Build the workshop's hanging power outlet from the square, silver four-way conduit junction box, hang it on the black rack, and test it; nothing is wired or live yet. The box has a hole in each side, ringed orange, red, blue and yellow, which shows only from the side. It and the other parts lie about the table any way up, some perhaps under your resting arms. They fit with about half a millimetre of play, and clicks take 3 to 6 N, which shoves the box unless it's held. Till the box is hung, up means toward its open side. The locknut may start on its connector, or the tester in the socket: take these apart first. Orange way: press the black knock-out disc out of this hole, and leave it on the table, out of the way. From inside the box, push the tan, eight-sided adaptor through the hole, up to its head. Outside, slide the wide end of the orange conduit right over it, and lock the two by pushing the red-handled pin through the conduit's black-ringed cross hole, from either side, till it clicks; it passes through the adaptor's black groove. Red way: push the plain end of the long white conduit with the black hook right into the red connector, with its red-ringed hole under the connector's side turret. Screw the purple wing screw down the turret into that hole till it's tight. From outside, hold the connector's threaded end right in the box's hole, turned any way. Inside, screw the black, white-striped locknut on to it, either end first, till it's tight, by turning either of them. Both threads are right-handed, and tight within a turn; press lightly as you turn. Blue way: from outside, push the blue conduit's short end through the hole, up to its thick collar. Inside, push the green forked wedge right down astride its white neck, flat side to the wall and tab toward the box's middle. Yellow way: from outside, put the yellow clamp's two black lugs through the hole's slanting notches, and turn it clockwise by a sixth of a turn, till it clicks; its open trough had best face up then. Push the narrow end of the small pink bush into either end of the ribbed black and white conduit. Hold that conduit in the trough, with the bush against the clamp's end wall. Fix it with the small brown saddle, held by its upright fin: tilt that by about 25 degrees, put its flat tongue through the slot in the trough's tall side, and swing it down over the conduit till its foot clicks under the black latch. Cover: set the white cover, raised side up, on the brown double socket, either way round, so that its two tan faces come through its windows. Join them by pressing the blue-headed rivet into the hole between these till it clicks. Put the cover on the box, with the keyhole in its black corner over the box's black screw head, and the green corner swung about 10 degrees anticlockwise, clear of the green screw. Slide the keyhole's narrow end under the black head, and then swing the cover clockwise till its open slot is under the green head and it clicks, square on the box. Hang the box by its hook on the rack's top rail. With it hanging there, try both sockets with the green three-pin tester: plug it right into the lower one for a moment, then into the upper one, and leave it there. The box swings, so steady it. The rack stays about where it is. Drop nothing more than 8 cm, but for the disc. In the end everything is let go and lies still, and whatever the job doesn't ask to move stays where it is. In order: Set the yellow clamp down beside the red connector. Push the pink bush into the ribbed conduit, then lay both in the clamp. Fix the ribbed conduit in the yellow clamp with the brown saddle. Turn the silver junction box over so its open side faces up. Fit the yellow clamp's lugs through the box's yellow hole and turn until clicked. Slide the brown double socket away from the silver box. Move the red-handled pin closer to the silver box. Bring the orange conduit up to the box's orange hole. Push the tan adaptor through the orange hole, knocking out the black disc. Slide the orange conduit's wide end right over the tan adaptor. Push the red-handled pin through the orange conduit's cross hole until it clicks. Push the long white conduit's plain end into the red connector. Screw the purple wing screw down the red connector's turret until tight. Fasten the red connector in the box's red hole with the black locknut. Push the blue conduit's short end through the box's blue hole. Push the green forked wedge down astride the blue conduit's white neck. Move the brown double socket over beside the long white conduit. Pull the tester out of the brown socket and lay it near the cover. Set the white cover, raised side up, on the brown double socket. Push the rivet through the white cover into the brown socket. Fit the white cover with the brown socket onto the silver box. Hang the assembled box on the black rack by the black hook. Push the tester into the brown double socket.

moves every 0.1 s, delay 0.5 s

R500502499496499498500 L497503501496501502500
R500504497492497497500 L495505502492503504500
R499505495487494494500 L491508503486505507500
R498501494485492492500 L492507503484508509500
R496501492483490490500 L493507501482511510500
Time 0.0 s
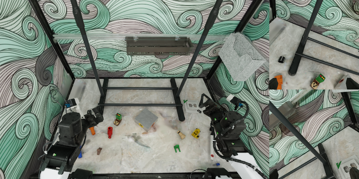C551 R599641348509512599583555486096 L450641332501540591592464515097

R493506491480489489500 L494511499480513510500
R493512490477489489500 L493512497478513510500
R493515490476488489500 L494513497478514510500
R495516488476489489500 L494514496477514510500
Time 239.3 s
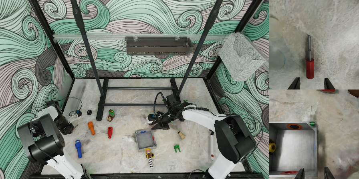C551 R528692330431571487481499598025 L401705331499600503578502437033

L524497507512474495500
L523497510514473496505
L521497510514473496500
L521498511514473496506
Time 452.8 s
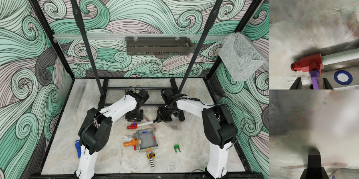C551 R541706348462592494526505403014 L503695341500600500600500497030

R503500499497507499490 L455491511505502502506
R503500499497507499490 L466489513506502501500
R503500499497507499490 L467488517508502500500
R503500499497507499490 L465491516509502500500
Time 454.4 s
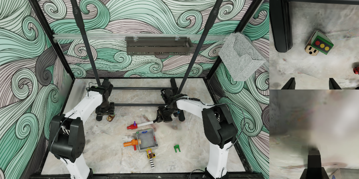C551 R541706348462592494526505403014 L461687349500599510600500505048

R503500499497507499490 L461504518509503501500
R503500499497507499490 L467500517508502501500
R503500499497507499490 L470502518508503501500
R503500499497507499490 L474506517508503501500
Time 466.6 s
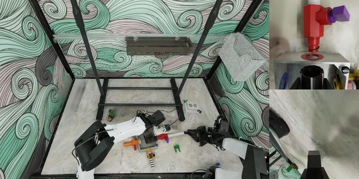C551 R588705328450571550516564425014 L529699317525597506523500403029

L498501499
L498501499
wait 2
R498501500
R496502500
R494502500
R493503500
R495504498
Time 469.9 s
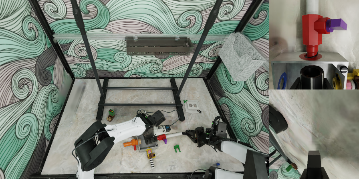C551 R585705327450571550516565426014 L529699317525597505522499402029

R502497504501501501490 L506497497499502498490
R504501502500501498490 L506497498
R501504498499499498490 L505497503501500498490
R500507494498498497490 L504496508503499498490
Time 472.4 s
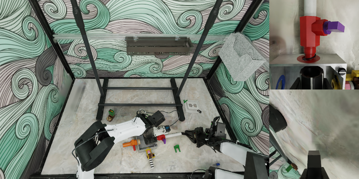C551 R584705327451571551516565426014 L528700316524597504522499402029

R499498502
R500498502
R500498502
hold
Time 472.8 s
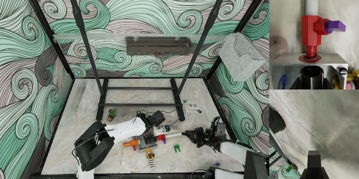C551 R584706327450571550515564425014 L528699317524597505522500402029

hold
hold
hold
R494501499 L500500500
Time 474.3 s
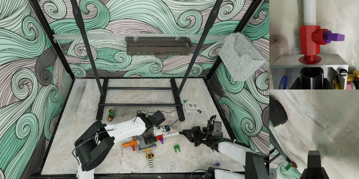C551 R579705328449570549518565426014 L528700317523597505522500402029

R503501499 L503499501
R502501499 L502499501
R501501498 L502499501
R501501498 L503499500
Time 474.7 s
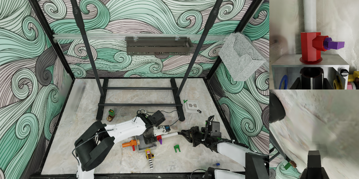C551 R578705328448570549518565426014 L528699317523597505521500402029

R501501498 L502499500
R501501499
hold
hold
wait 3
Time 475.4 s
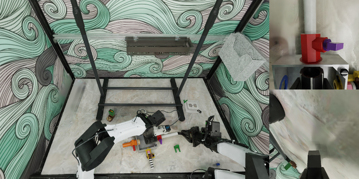C551 R578705327449571549518564425014 L529699317524597505521500402029

hold
L492501499500500499490
L485502499
L479504497500500498490
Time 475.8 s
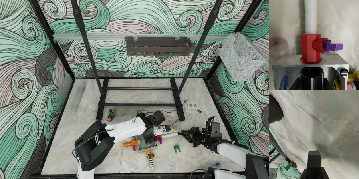C551 R578705327449570549516564425014 L529699317524597505521500402029

L474504495
L477500495
L483504496
L487508496
L486511494
L485513494499500503490
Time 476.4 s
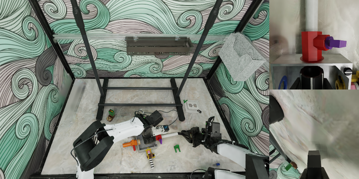C551 R578705327449570550516564425014 L527701317527596505522499402029

L485515494499500504490
L484515493499500505490
L483518493499500506490
L482521492498500507490
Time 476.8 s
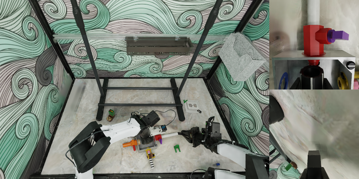C551 R578705327449570550516564425014 L525701318530595506522500402029

L482521492498500507490
L481521492498500507490
L481521492498500508490
L480521491497500508490
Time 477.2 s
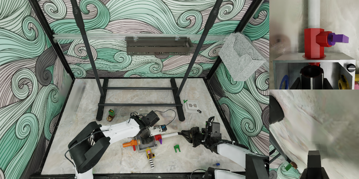C551 R578705327449570550516565425014 L526701318532594507521500402029

L480521491497500509490
L480521491497500509490
L480521491497500509490
L480521491497500509490
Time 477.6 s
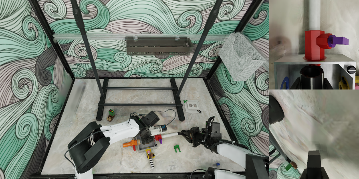C551 R578705327449570550516565425014 L527701318534594508521500402029

L483516491497500508490
L486510491498501508490
L488505492498500507490
L490501493498500507490
L491496494498500507490
L494491495499500506490
L492492497499499505490
L488495497499499505490
L484498496499499505490
L483499496500499504490
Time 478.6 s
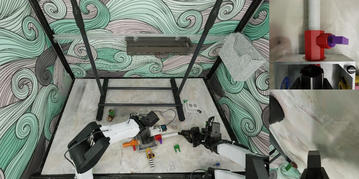C551 R578705327449570550516565425014 L527701318533594507521500402029

L482499495500500503490
L480498495500500503490
L484495497
L487495497
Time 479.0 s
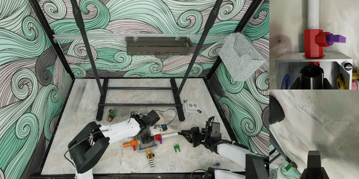C551 R578705327449570550516565425014 L526700318532595506521499402029

L489496497
L490496497
L491497498
L492498498
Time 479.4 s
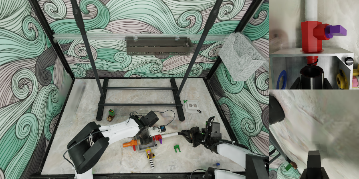C551 R578705327449570550516565426014 L524701317530595505521499402029

L492500498
L492501498
L493501499
L493502499
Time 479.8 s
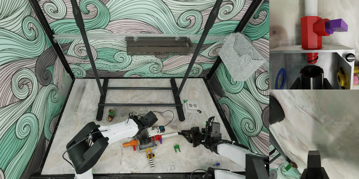C551 R578705327449570550516565426014 L523702317530595505521498402029

L493503499
L492505498
L492506497
L492507497
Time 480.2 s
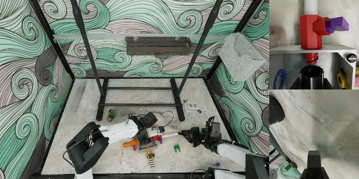C551 R578705327449570550516565426014 L523703316530595505521499402029

L492507497500500503490
L492508497500500503490
L492509497500500503490
L493510497500500503490
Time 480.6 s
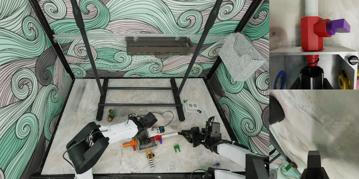C551 R578705327449570550516565426014 L523703317531595506521499402029

L493509497500500504490
L493508497500500504490
L492506497500500503490
L492505498500499503490
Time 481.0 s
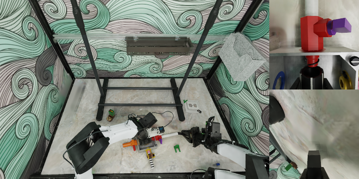C551 R578705327449570550516565426014 L523704317532595506521500402029

L492504498500499503490
L492504497500500503490
L492503498500500503490
L494502498
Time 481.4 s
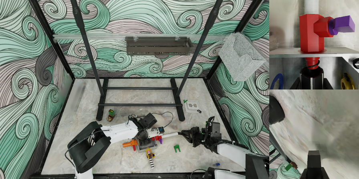C551 R578705327449570550516565426014 L523706317531595506521500402029

L496500499
L497499499
L498499499
L498499498
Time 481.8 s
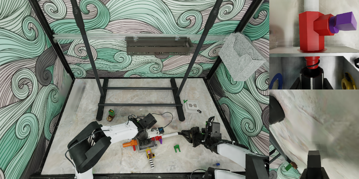C551 R578705327449570550516565426014 L523706317531595506521500402029

L499499499
hold
hold
L501498500
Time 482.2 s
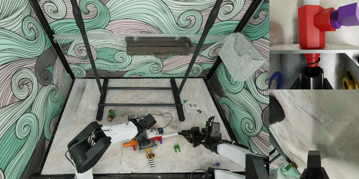C551 R578705327449570550516565426014 L522707316529595507521500402029

L501498500
L501498500
L501498501
L501498501
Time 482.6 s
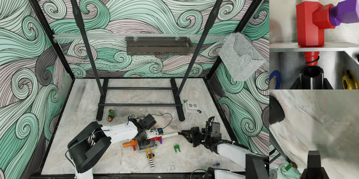C551 R578705327449570550516565426014 L521707316529596506521500402029

L501498500
L501498500
L501498500
L501498501
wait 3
R500500499503500500490 L500500501494499499490
R500500499505500501490 L500500501489499498490
R500500499507500501490 L502500501484500497490
R499500499509499502490 L504502501481501496490
R499500500510499502490 L503508496478502497490
R499499500510499502490 L501510491477502497490
R499499501508499501490 L501508490482502498490
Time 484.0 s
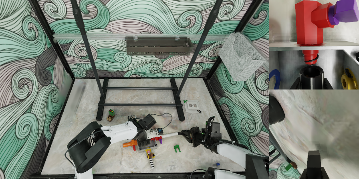C551 R578705327449570550516565426014 L521707316529596505521498402029

R499499501506499500490 L501506490488502498490
R499499501504499500490 L502505491492502499490
R499500500503499500490 L502506494494502499490
L502506496495501500490
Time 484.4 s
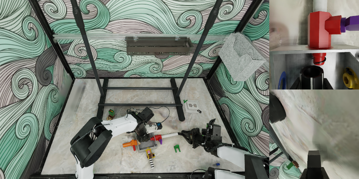C551 R578706327448566555515570430014 L522705319534594492522484404029

L502506497496501500490
L501506498497501500490
L500504499
hold
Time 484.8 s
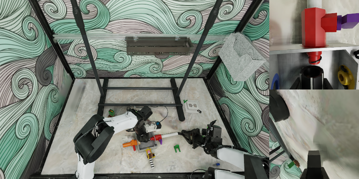C551 R578705327448564557514572433014 L521705317535592483521475406029

hold
hold
hold
hold
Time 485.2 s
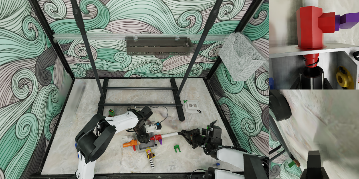C551 R578705328448562558515574434014 L522707316535592480520472406029

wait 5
L502501499
L505502498
L505501498
L504500499
L503499500
L504499500
L504499500
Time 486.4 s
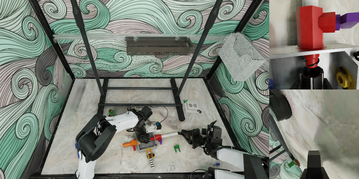C551 R578705328448562558515574435014 L522707316535591479520471406029

L504499500
L503499500
L503500499
L502500499
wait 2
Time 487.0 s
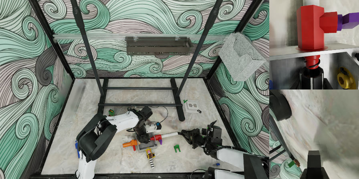C551 R578705327448562558515574435014 L522708316535591479520471406029

hold
hold
L499500502
L498500504
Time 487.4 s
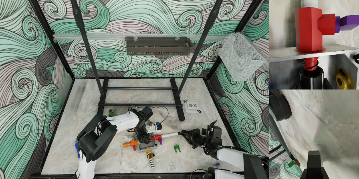C551 R578705327448562558515574434014 L523707316535591479520471407029

L498500504
L499500504
L499501503
L498501502
L498501502
L498501502
L498501502
L499501501
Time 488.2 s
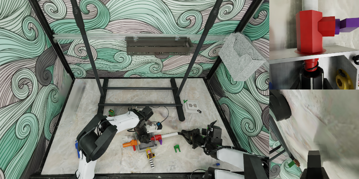C551 R578705327448562558515574434014 L523707316535591479520471406029

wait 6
L500500502
hold
hold
L500500500
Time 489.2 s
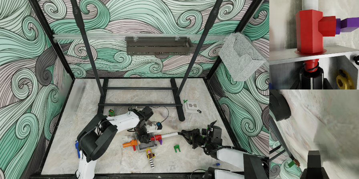C551 R578705327448562558515574434014 L523707316535591479520471406029

R499500499 L503499501500500498490
R497500498500499501490 L507498501501501497490
R496499498499498501490 L509497502501501496490
R495500497499498502490 L511496502501501495490
R495500497499498502490 L512494502501501495490
R495499497499497502490 L513492502501501494490
R497498499500499501490 L512493498500502495490
R499497502501500501490 L511494494498502495490
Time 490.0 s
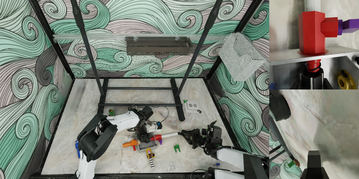C551 R578705327448562558515574434014 L523707317535591480520472406029

R500497502 L509497493498502496490
R500496502 L506499493497502498490
R497498500501499501490 L504500498499500498490
R494499498500497502490 L502501503500499499490
R493500496499496502490 L503499506502499498490
R492501493499496502490 L505498509504499498490
R492501493499496502490 L507496510504499497490
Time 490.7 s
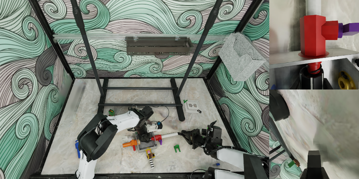C551 R578706327447563558514573434014 L524707317536591480519471406029

R492501493499496502490 L509493511504499495490
R494500495499497502490 L510494507503500496490
R497499497500498501490 L511495504502500497490
R498499499 L511496502501500498490
R500498501501500500490 L512497500
R500498501 L508498501500500499490
R500498502 L504499501
R501498502 L501499500500499500490
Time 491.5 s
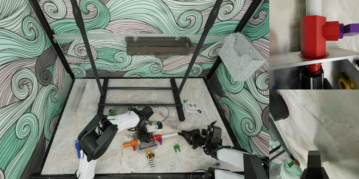C551 R578706327447563558514573433014 L524707317536591479519471406029

R501498502 L501500500
R501498502
R501498502
R501498502
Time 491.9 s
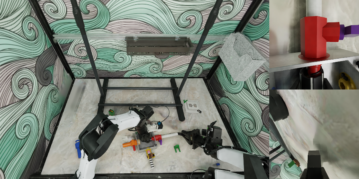C551 R578706327447563558514573433014 L524708317535591479519471406029

R501498502
R500498502
R500498502
R500498502
R500499502
R500499502
R500499502
R500499502
